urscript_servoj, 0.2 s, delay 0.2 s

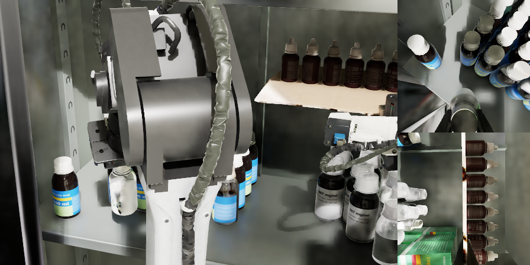R joints 2 70 30 40 -21 -89, 386 -51 248, 92 40 0, 1 -1 100, 1. L joints 32 78 54 -22 -1 -4, 321 332 146, 57 38 -73, 59 -81 3, 28. Camera -403 -21 526, 88 28 -39, 30 -95 0
servoj([0.0358, 1.2302, 0.5284, 0.6992, -0.3740, -1.5581]) # right
rq_move(252) # right
servoj([0.5560, 1.3656, 0.9339, -0.3792, -0.0233, -0.0680]) # left
rq_move(179) # left

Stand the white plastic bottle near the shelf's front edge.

rq_move(255) # right
servoj([0.5642, 1.6114, 1.1832, -0.5493, -0.1144, -0.1665]) # left
rq_move(255) # left
